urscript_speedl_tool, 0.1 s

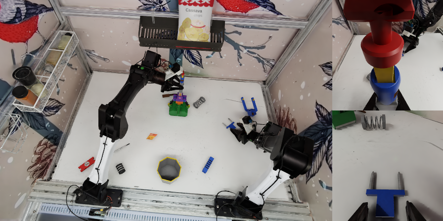R 392 915 459, -55 48 69, 78 -1 63, 47. L 81 704 576, 92 39 -8, -9 1 -100, 18. Camera 935, 1 85 53, 100 -1 0

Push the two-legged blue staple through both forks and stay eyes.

speedl(in_tool([0.004, 0.004, 0.000, 0.00, 0.00, 0.00]), a=5) # right
rq_move(118) # right
speedl(in_tool([0.000, 0.000, 0.000, 0.00, 0.00, 0.00]), a=5) # left
rq_move(241) # left
